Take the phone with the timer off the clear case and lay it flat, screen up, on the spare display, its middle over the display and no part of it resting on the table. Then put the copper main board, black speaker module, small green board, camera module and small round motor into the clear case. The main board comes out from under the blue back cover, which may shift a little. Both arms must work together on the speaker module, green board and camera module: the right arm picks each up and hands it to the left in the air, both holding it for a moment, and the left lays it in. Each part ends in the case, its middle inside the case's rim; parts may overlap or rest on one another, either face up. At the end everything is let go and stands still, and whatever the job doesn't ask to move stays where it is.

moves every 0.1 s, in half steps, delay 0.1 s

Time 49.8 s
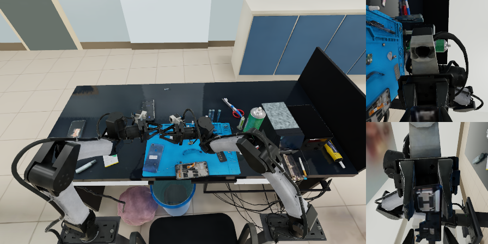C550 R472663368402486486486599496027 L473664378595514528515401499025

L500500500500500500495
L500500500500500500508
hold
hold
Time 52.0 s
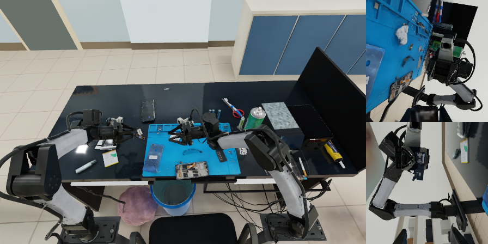C550 R483671371401506484507599491042 L439666377589537525532408523025

R539488507548494476500 L364508552546518566500
R535480515554494479505 L358526550538516571500
R532468523559492483505 L354530548528514572500
R529466532559494481500 L353530542520512573500
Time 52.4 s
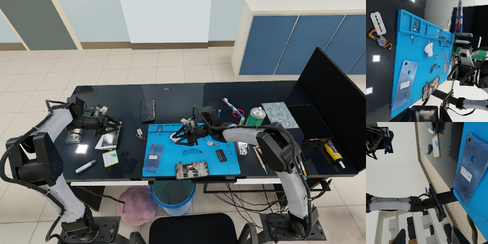C550 R489676369406529480529596499046 L418667385575560527560421511025

R527470536558494479500 L351532541512510571500
R527478536556494477500 L348532535506506572500
R527482538556494475500 L346532533502504570500
R527492540552496474500 L344532529498502570500
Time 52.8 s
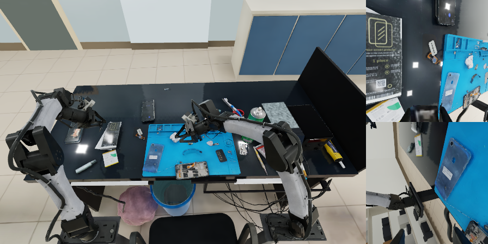C550 R492676371414547482545588516046 L396670393550581529584446506025

R528502542548496470500 L342532527496502571500
R528514542543496466500 L342532525494500569500
R525524540541496464500 L341530523492500569500
R525542540537496461505 L341530521491498565500
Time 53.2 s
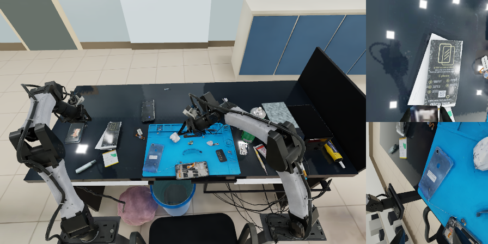C550 R496673375423563491557575533046 L373674401519594530597478507025

R527552538533496457505 L341528519493498561500
R523552534533496457500 L349538515494498545500
R520548528533494457500 L357546514495500533500
R518546525531494457500 L388562507496502518500
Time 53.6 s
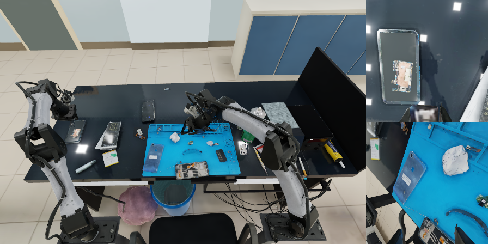C550 R501677379438578499571557542050 L351679407495595530600502509025

R520546526531496457500 L422576499493502509500
R522548528528496455500 L457570496492504503500
R524548526528496453500 L479564492492504499500
R520550528528496453500 L489556487490504497500
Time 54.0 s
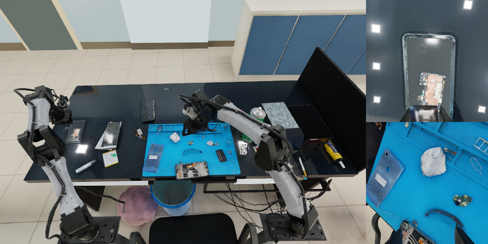C550 R503681381455589508579535549050 L342690409492596528599506509025

R520550528528496453500 L494560480486502495500
R520556528527496458500 L496564478485502493500
R523560530525496460500 L494560478486500495500
R520560528517498468500 L494550478488500495500
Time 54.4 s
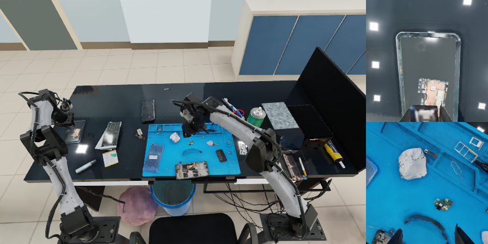C550 R505687384472594519583514554050 L343696408494597524600504508025

R514560525512498477500 L494546478490500495500
R509554517507498485500 L494542480490500495500
R503548514505498490500 L494540480490500495500
R504548504501498490500 L494534480490500497500
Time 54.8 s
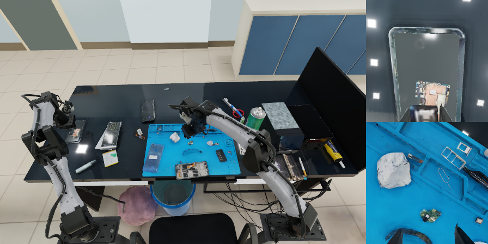C550 R505691388477594525584506554050 L343700408495597522600503508025

R506554499497498488500 L495526482492500497500
R508552495495498488500 L493516483494500499500
R508546495495498490500 L493514485
R508532495497498492500 L495514482
